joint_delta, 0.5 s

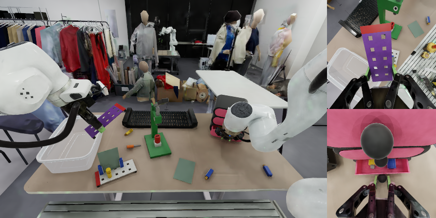R joints -49 0 51 -146 -80 166 103, 520 -374 33, 50 -23 -83, -42 -91 0, 31. L joints -24 -47 5 -158 -9 134 32, 368 256 224, 30 -30 -91, -71 -71 0, 71. Camera -118 11 589, 86 -3 -50, -2 -100 2

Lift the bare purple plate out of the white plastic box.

R715371370366989529125470 L500500500500500500500460
